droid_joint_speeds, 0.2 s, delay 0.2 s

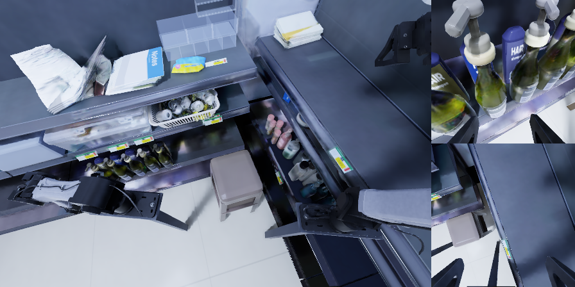R joints -13 76 99 -84 -5 -13, 277 -354 831, 48 -1 -88, 2 -100 2, 92. L joints 86 197 111 -5 65 91, 173 634 172, 90 -9 -43, -9 -100 2, 57. Camera -84 -1 1078, 49 8 -87, 8 -100 -5

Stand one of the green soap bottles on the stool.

[0.00, 0.00, 0.00, 0.00, 0.00, 0.00, 0.00, -0.33, -0.05, -0.06, 0.66, -0.03, -0.73, 0.39]
